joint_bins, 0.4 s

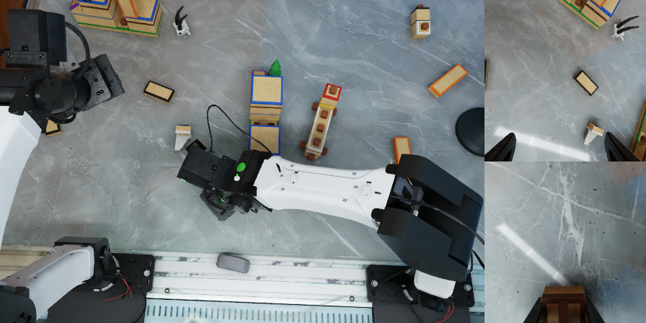R joints 69 114 76 -38 5 24, 160 78 14, 17 17 -97, 71 -71 0, 32. L joints 0 69 62 -53 0 -25, 298 307 181, 50 0 -86, 37 -90 22, 81. Camera -30 42 792, 32 0 -95, 4 -100 1

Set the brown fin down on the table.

128 128 128 128 128 128 0 128 128 128 128 128 128 218
